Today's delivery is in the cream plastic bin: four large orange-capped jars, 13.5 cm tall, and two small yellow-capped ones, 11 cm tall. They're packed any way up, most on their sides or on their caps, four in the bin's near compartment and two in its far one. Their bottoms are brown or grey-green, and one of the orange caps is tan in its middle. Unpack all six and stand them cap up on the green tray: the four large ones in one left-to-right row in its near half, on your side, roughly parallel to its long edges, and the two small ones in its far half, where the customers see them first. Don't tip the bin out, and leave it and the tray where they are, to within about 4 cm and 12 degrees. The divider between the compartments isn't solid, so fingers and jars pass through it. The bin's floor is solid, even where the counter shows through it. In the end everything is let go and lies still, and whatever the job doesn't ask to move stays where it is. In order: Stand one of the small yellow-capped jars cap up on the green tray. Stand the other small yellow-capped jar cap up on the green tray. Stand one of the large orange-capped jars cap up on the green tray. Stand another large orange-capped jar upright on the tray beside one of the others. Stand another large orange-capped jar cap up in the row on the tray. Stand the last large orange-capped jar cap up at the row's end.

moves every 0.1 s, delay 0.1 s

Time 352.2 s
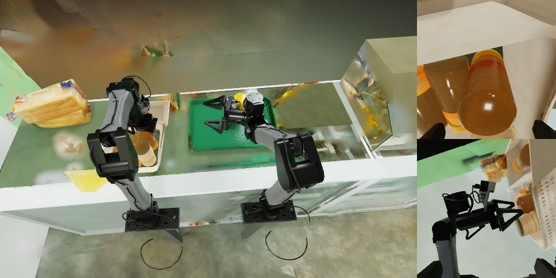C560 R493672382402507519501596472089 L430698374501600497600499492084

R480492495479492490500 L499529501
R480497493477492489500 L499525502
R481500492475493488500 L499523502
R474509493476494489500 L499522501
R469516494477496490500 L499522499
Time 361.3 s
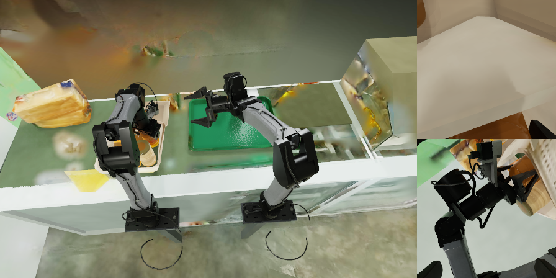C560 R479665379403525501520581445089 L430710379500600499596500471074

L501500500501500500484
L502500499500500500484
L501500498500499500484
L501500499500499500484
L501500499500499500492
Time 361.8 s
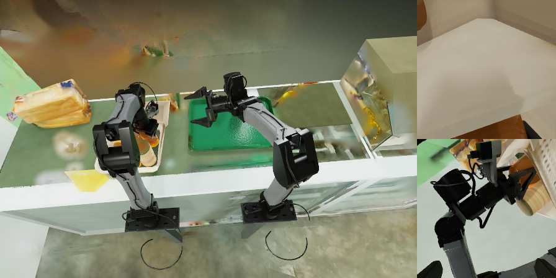C560 R479665379403525501520581445089 L430710379500600499596500471053

L501500498500499500492
L501500498500499500492
hold
hold
hold
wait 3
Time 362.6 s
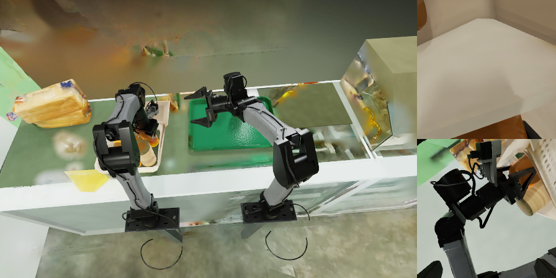C560 R479665379403525501520581445089 L430710379500600499596500471053

L500494499501500500490
L500487500
L500481500502500500490
L500475500503500500490
L500472500503500500490
L500468500503500500490
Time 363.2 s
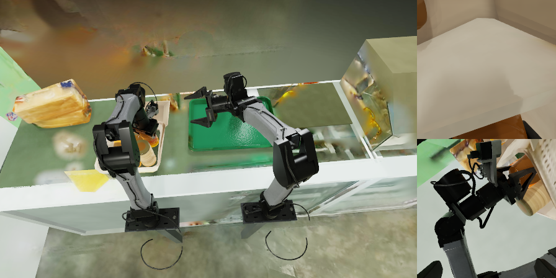C560 R479665379403525501520581445089 L430710379500600499596499472053

L500469502504500501490
L499471504505500501490
L500477504505501500490
L500481503504501500490
L500484504504501500490
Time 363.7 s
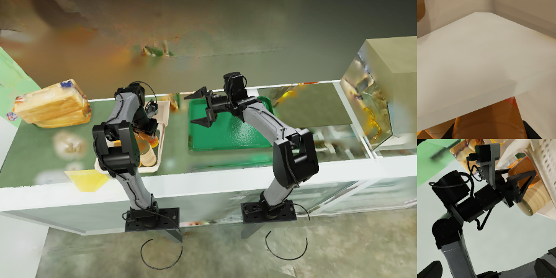C560 R479665379403525501520581445089 L431708378500600497596499472053

L500486504503501500490
L500486504503501500490
L500486504503501500490
L500486504503501500490
L500486503503501500490
L500486504503501500490
L500488503503501500490
L500489503503501500490
L500489503503501500490
L500489503503501500490
L500489503503501500490
L500489502503501500490
L500489503503501500490
L500489503503501500490
L500489502
L500490502
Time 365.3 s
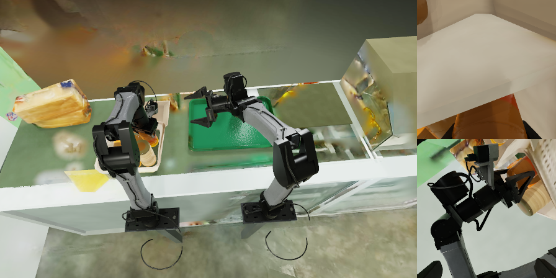C560 R479665379403525501520581445089 L430707378500600497596499472053

L500490502
L500490502
L500490502
L500490502
L500490502
L500491502
L500494502
L500498500
hold
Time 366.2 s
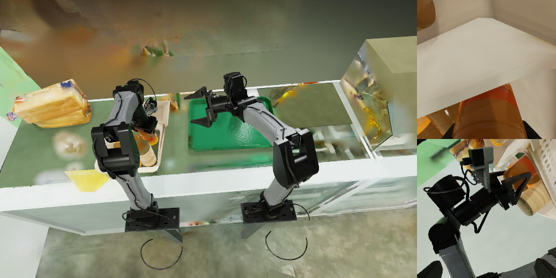C560 R479665379403525501520581445089 L430705379500600500596500472053

hold
R501501504497499498500 L499493500
R503502507494497497500 L498485501501501500490
R503502510491495494500 L498479501
R505506508487494492500 L499478500
R493512502486495492500 L499474498503501496490
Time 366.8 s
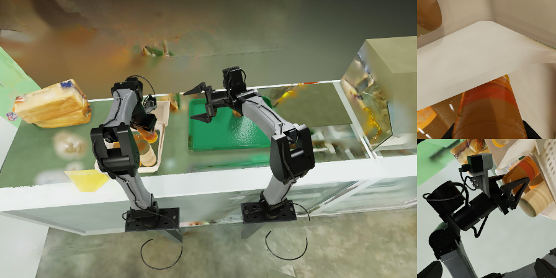C560 R478663384404527499523580445089 L430700380500600501596501471053

R481518496487496492500 L499470496505502493490
R484519493489498493500 L500467495509502488490
R488515493492498495500 L500465494512502485490
R499509494493501495500 L502469498516503482490
R504507495494502496500 L506472504518505481490
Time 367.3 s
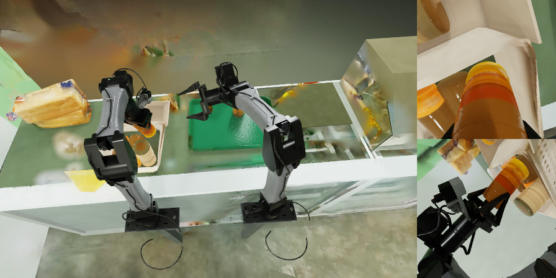C560 R474665384405531492529575441089 L430688378509599512595495470053

R504506496495502496500 L513477509520507479490
R504506496495502496500 L518482511521507478490
R504506496495502496500 L522487513522508477490
R503506496495502496500 L524488516524508477490
R503505496496502496500 L524487518526508477490
